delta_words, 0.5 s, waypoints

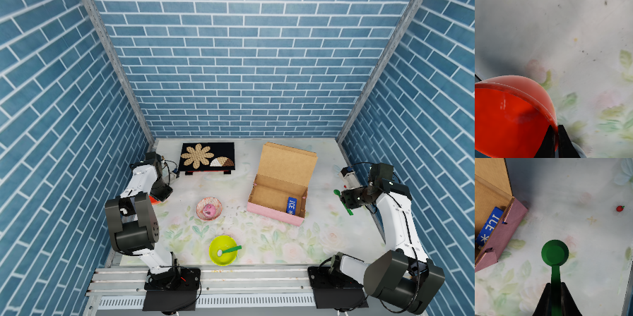R 432 714 389, -10 90 42, 97 -1 26, 11. L -325 790 431, -13 99 7, 84 15 -51, 5. Camera 889, 1 77 64, 100 -1 0

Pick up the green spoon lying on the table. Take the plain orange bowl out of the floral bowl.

R left 5 up 6 tipaway 2 ccw 1 tipleft 1 close 11 L down 1 away 1 tipaway 0 close 5
